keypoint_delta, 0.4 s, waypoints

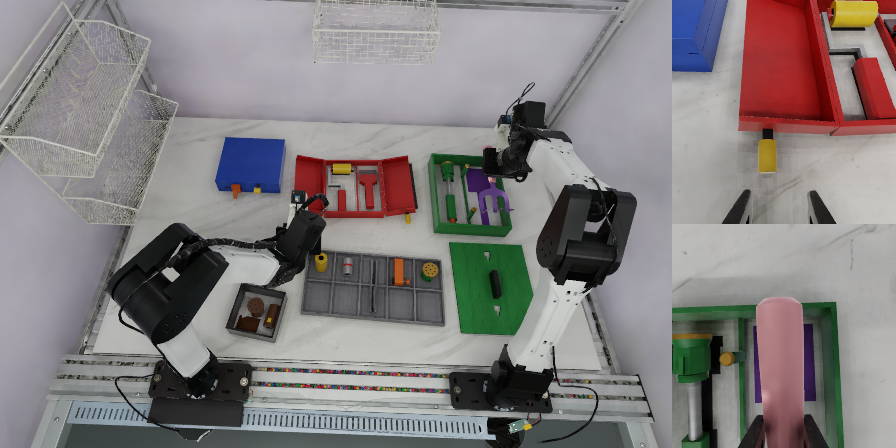R 416 757 615, 4 89 46, 100 -1 -8, 22. L -62 807 466, 6 63 77, 100 -3 -5, 31. Camera 853, 2 86 51, 100 -2 0

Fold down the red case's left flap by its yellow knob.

R499503500523502495479503498 L498497500502495505493496503
